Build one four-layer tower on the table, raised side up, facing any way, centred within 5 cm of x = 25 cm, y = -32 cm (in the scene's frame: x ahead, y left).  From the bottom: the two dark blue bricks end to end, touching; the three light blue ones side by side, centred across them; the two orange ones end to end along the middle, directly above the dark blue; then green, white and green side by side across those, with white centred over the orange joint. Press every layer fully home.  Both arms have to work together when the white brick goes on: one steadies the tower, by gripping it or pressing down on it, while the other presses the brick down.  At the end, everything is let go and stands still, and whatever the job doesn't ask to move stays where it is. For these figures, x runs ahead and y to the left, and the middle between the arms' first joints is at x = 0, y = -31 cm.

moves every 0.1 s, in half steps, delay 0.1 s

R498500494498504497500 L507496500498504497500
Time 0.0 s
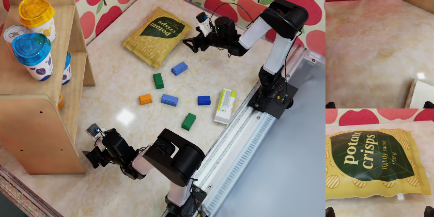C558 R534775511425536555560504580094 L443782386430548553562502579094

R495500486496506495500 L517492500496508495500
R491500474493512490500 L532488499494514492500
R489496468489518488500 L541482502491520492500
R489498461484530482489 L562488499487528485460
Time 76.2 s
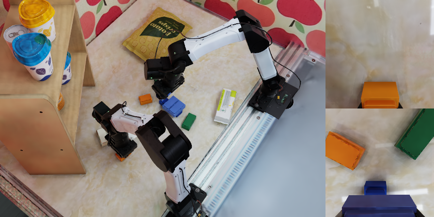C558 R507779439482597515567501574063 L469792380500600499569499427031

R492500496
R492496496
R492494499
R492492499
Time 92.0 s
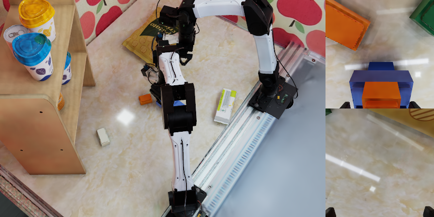C558 R527776483501600499514501599092 L508782434501600498567501574063

L496432501502498499500
L483432490501494502500
L469442475501490502500
L448462456500478503500
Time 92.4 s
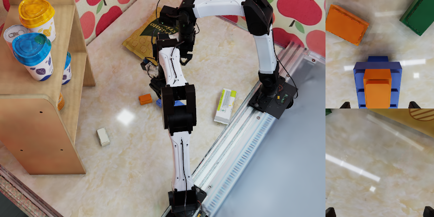C558 R527776483501600499514501599092 L508775435500600500567500574063

L428466449505468506500
L417468444510458510500
L417472454516454515500
L420478465519452519500
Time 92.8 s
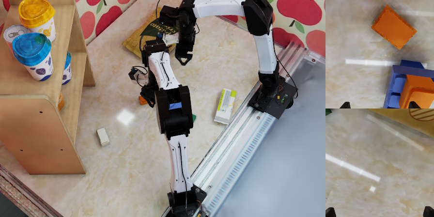C558 R527776483501600499514501599092 L498775426499600495554504584063

L420484469519450519500
R494502492500496500500 L416488470517450520500
R489502485 L413488470515448521500
R472504469500490503500 L412486468515448521520
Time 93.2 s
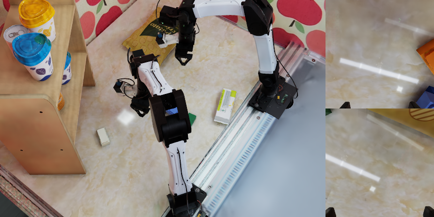C558 R527776483501600499514501599092 L487778418493600496532506595063

R456506450501484504500 L414484467515448524520
R444508434500480507460 L419482468514452522511
R438508429500480507460 L426480470513456521500
R443506435500484507476 L436478477511462519500
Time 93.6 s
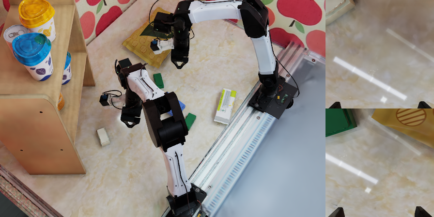C558 R521777475499600500504500600064 L475781411487599495506506600082

R441506437499484508500 L438478476509464518500
R443506435499484508500 L439478475509464518500
R443508435498482507500 L440480472506466518500
R442508431498482507500 L440484469505466516500
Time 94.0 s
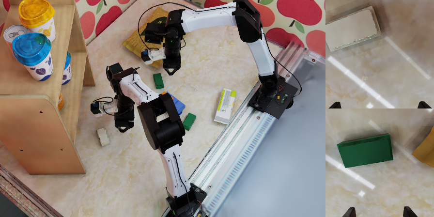C558 R511778465495600500494499600051 L467783407482598493488505599082

R441508429496482508500 L440484469503466518500
R445508429496482508500 L443488470502466516500
R445508429495480506500 L450492472501470514500
R449508434496482505500 L458494476499476513500
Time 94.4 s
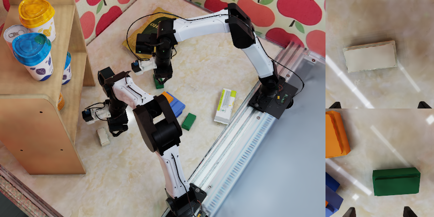C558 R502779455492600500483499599051 L459782403477597490472503596082

R455508442495484504500 L464496482500480510500
R474506455496486501500 L472498486498484507500
R484506462496488498500 L476498488499488506500
R488504467496488498500 L478494491499490506500
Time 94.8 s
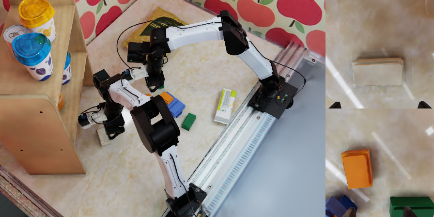C558 R493780447487599498477499597051 L455783400476596488463502593082

R489506468496490498500 L480490493499492506500
R494506468496490498500 L481490494499494506500
R497506472498490497500 L482490496499494506500
R497504475498490497500 L482488496501496504500
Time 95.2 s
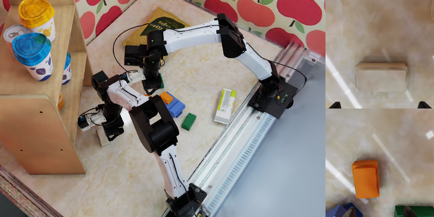C558 R490781444486599498473499596051 L454784399475596486460503592082

R497504475498492497500 L483488497501496504500
R498506477498492497500 L484486499501496504500
R498506477498492497500 L486486501
R503506480498492497500 L486486501
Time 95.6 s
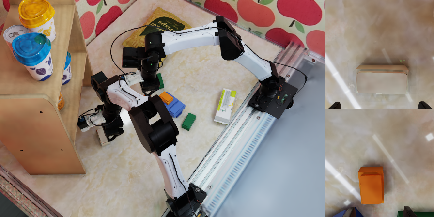C558 R488781442486599497471498596051 L454784399475596486459503591082

R505506486498494497500 L489488498
R507504490498494497500 L493494498
R507504490498496497500 L498496497
R507506490496496495500
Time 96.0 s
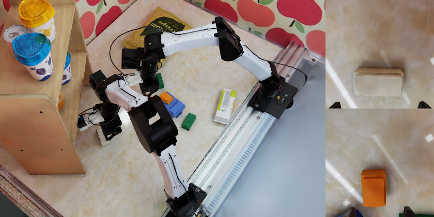C558 R488781441486599497470498595051 L452783399474596486458502591082

R507504490496496495500
R507504490
R504504492
R502502493
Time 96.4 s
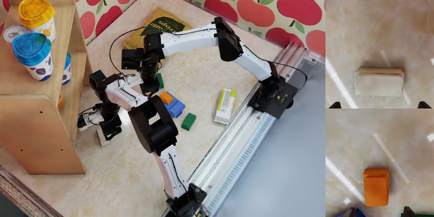C558 R489781440487599496469500595051 L452782399474595486458502591082

hold
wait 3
R498506501 L497506500501502502500
R498512501 L495512496501504502500
R497526500 L488526494
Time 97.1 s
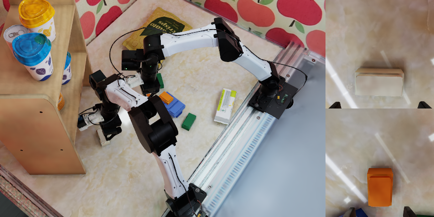C558 R489781440488599495468501595051 L452782399474595486458502591082

R497536500 L487536489
R499542498 L487538489500506500500
R499534498 L492530496500506500500
R496530498 L494526499500506500500
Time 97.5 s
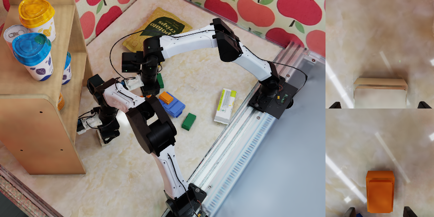C558 R489785440489599495468501595051 L450786397473595486457501591082

R496526498 L496524501500506500500
R497528500 L498528497
R500530500 L498530494
R500526500 L499524496
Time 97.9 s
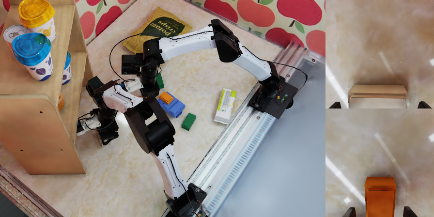C558 R488787439488599495468501595051 L448789397473595487458501591082

R502526499 L499522498
R500526500 L499524498
R502522499 L500522497
R502518499 L504518495
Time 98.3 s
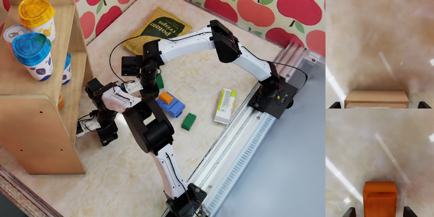C558 R488789439488599495468501595051 L448791397473595487458500591082

R503514500 L504512495
R503514500 L505510496
R504514499 L505510496
R504514499 L505510496
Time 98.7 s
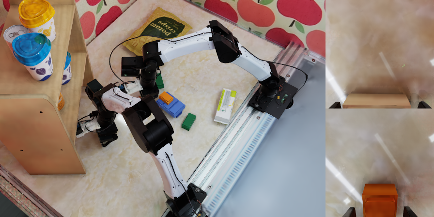C558 R488790439488599495468501595051 L448792397473595487459501591082

R503510500 L505506496
R500504500
hold
hold
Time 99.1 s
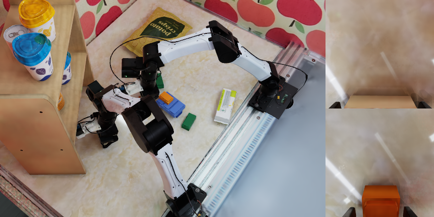C558 R488791439488599495468501595051 L448793396473595486460502592082

hold
hold
R503500500500500500468 L500498500503500500469
R503500500500500500468 L500498500503500500469
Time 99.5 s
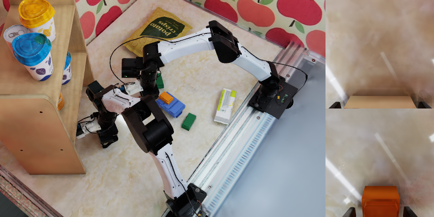C558 R488791439488599495468501595044 L448793396473595487460502592075

R501500502500500500482 L500498500503500500482
R501498502500500500488 L500496500502500499488
R501498502500500500488 L500496500500500500488
R501498502500500500488 L500496500500500500488
L501496502
L500496503
L501496502
L501496502
R500488500
R500478500 L500496503
R498450501 L500496503
R498420501
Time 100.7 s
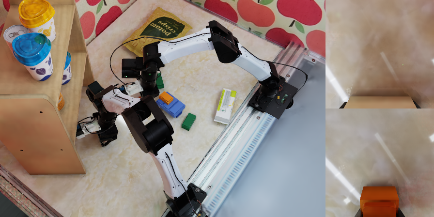C558 R488791439489599495468501595031 L448793396473595487460502592063

R496394501
R497384500
R506412501
R523432498501506494490
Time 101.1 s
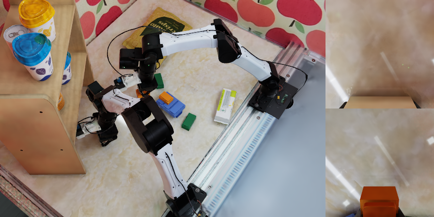C558 R486777439484599495468500595031 L448793396473595487460502592063

R536452496501510492490
R548460487501522492490
R549454479500530497490 L497498502
R554452475501542502490
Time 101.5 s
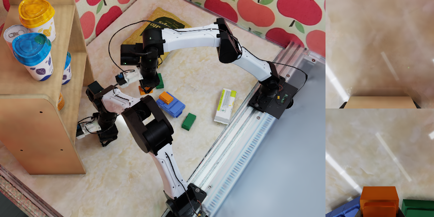C558 R490773438490599496473501596031 L448793396473595486460502592063

R551448475502550509490
R542454479502556513490
R531464482503560515490
R523470483503562515490
